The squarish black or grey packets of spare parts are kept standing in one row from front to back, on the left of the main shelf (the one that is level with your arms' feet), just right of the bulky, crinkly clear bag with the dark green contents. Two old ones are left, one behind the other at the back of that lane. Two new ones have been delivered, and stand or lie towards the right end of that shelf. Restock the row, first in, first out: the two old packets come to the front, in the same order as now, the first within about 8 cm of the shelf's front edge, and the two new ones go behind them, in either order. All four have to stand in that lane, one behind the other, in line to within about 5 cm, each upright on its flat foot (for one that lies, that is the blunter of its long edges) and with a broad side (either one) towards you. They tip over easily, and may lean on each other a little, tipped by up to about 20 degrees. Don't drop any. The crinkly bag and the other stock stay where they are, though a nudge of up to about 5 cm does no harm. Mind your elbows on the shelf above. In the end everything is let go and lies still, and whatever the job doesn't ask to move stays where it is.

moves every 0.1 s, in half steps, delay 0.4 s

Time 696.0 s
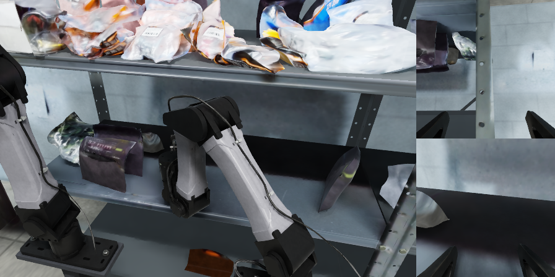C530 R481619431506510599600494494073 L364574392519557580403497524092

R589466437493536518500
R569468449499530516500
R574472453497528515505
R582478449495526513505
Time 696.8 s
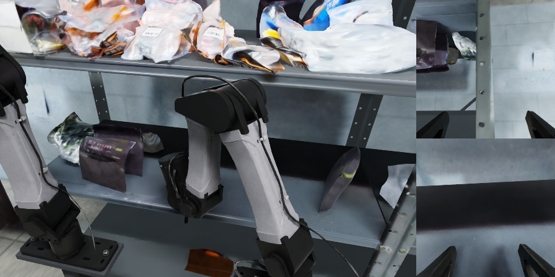C530 R497617415526521594596501473076 L364574392519557580403497524092

R611484451490524512500
R583480465494518511500
R578484464492516512500
R582492459488514511500
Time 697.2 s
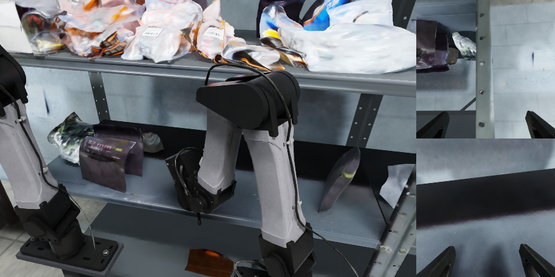C530 R507615407531530590594505466078 L364574392519557580403497524092

R596490452488516511500
R576490462491514508500
R573496459489514506500
R576500454485514507500
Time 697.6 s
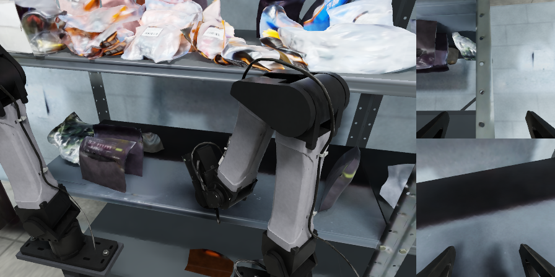C530 R519613402535537586591508459078 L364574392519557580403497524092

R593498445485516509500
R574498453489514506500
R569506447487512505500
R570512443482510504500
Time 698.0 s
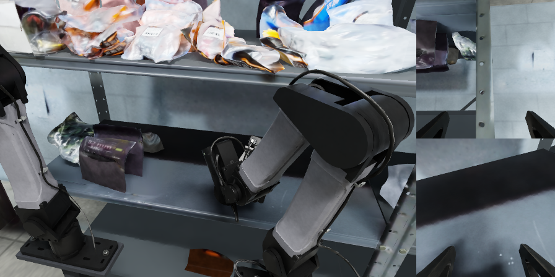C530 R530612397537545582588511454078 L364574392519557580403497524092

R585508436482514504500
R565506448484510501500
R556514444480508500500
R559516437478508500500
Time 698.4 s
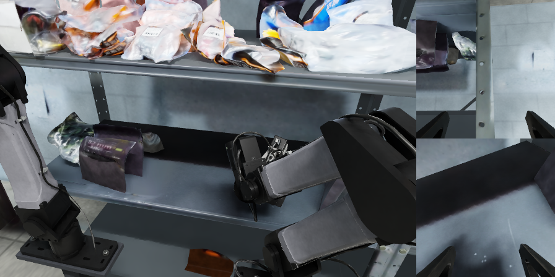C530 R540610391539551577584515447078 L364574392519557580403497524092

R570510433480512502500
R555502448488508500500
R538504456488502500500
R529504464488500500500
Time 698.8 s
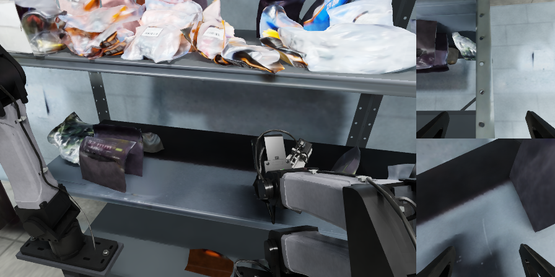C530 R551610384542558570578516440078 L364574392519557580403497524092

R530494467494502499500
R527488474497502496500
R523480483501500496500
R522478487503500493500
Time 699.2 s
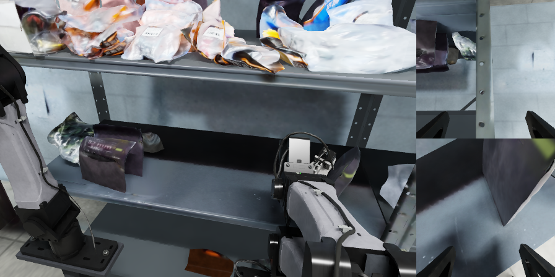C530 R560612375545564562573514433078 L364574392519557580403497524092

R521474492505500493500
R522470496506502491500
R524468495506502491500
R526466497506502491500
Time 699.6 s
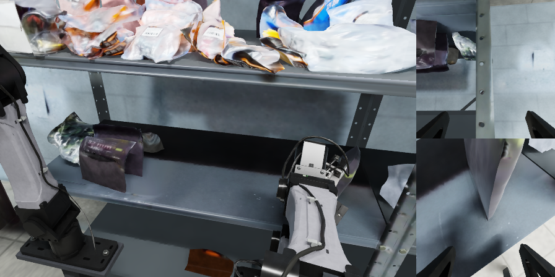C530 R564614370544569558570513430078 L364574392519557580403497524092

R524464499508502490500
R519462504510500490500
R514462509510500488500
R514462509512502487500
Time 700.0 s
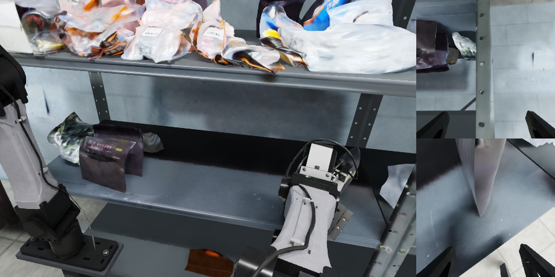C530 R566615367544571555569512429078 L364574392519557580403497524092

R516460509512502487500
R518462509512502487500
R516468507510502488500
R511480504504502491500
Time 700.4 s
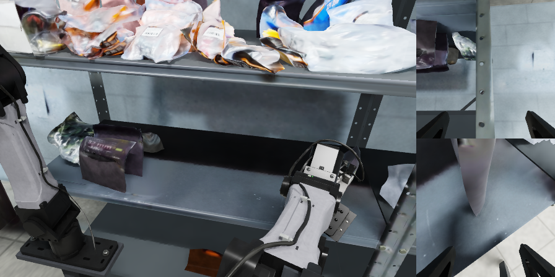C530 R566615367543572554569512429078 L364574392519557580403497524092

R509488502503502495500
R507492503
R506494501
R506496501
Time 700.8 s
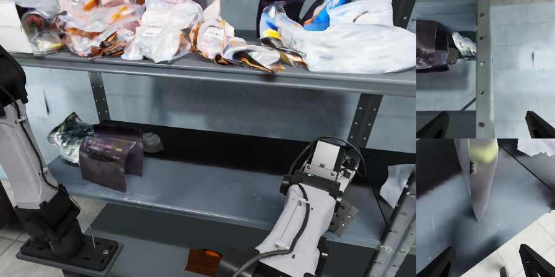C530 R567612368545568557570513430078 L364574392519557580403497524092

R504496501
R503496504
R503496504
R503496504
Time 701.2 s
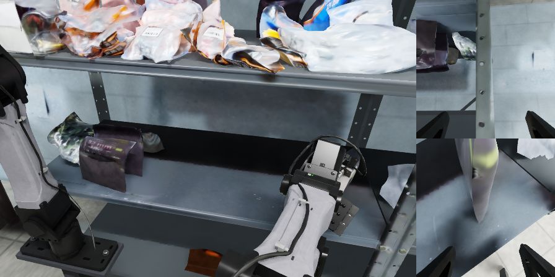C530 R567611368546568558570512430078 L364574392519557580403497524092

R502496502
R502498502
hold
hold
hold
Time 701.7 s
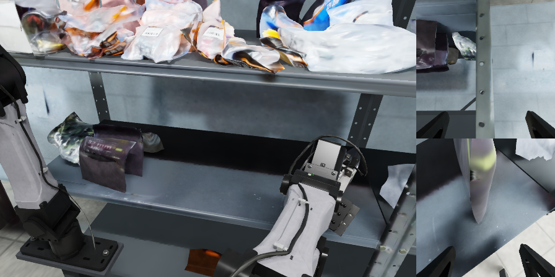C530 R568611368546567558570512430078 L364574392519557580403497524092

hold
hold
R511500516507504495500
R525496534514508487500
